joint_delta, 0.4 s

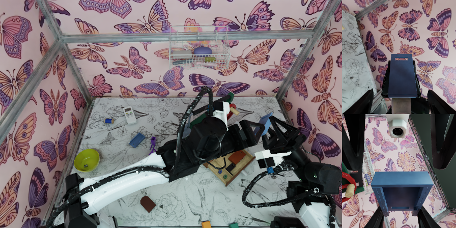R joints -5 40 24 49 -38 -65, 249 -214 399, 70 57 43, -30 -31 90, 43. L joints -67 89 88 -8 -3 -66, 214 -152 406, 45 -88 -16, -30 -32 90, 77. Camera -108 70 880, 64 1 -77, 0 -100 -2

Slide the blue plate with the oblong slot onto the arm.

R500500502502500500488 L494515526484503497501
